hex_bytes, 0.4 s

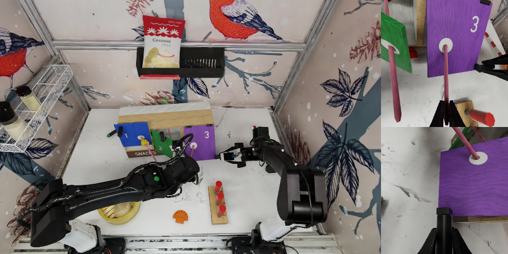R 155 754 450, -79 56 24, -10 -51 85, 18. L 1 692 374, 30 63 72, 94 -31 -12, 5. Camera 883, 1 77 63, 100 -2 0

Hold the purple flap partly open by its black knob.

800800800800800800FFF8757F489080C8117FFFFF
